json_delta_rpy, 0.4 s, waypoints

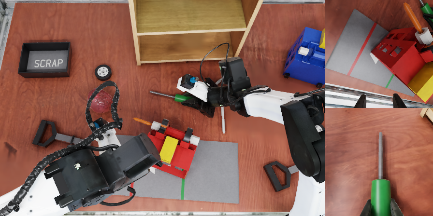R 389 -54 13, 20 75 -63, 97 -25 1, 22. L 160 87 167, 32 -19 -93, 42 -85 32, 33. Camera 22 22 855, 37 0 -93, 0 -100 0

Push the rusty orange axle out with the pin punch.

{"right": {"position": {"x": -2.9, "y": -1.0, "z": -3.1}, "rotation": {"roll": -0.5, "pitch": 0.8, "yaw": -0.1}, "grip": 0.00}, "left": {"position": {"x": 41.3, "y": -8.7, "z": 19.9}, "rotation": {"roll": -16.9, "pitch": 11.7, "yaw": 10.2}, "grip": 0.34}}
